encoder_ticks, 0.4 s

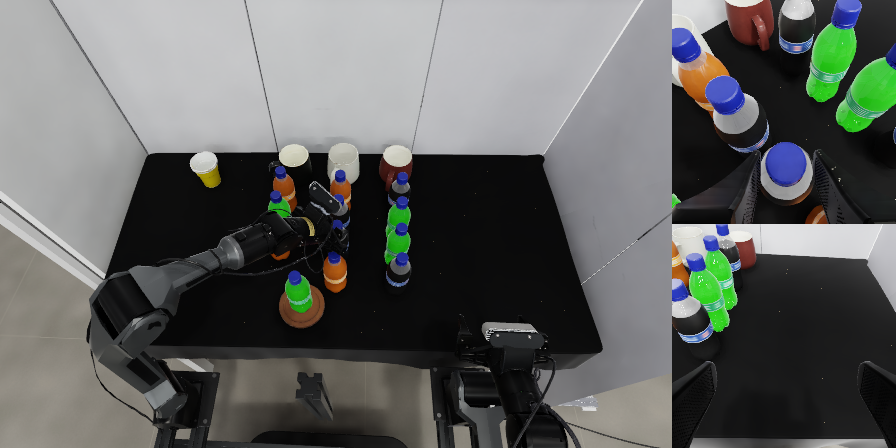R joints -1 -1 -30 -3 66 -1, 96 -319 199, 88 -5 -48, -3 -100 5, 99. L joints -49 97 -72 7 25 -7, 333 -32 153, 48 -48 -73, -71 -70 -1, 36. Camera -126 -47 912, 52 2 -85, 0 -100 -2
2031,2033,1712,2008,2797,2035,99,1491,3149,1233,2131,2332,1972,36

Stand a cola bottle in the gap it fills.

2031,2033,1712,2008,2797,2035,99,1494,3146,1225,2124,2337,1977,12
